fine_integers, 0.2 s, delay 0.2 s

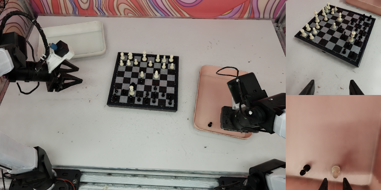R 194 -250 50, 34 1 -94, -8 -100 -4, 20. L 302 244 131, 35 -76 -54, -91 -42 1, 44. Camera -126 1 708, 53 4 -85, 5 -100 -1
19419,-24994,4997,-30703,1362,-5296,1953,30183,24367,13149,20060,-12793,10848,4448

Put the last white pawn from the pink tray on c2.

19522,-24959,3614,-31071,1150,-4442,1876,30164,24350,13158,20054,-12785,10841,4542
